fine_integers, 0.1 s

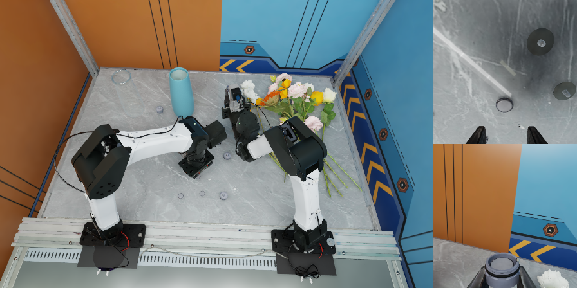R 483 -59 168, 96 25 16, 23 -97 11, 25. L 215 47 46, 1 0 -100, 72 -70 1, 37. Camera -139 -12 837, 51 0 -86, 3 -100 2
48312,-5902,16847,-19362,-3619,-23094,2522,21506,4732,4575,28892,12179,123,3691

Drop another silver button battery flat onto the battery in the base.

48408,-6065,16723,-19441,-3577,-23125,0,21511,4738,4560,28885,12195,131,3788
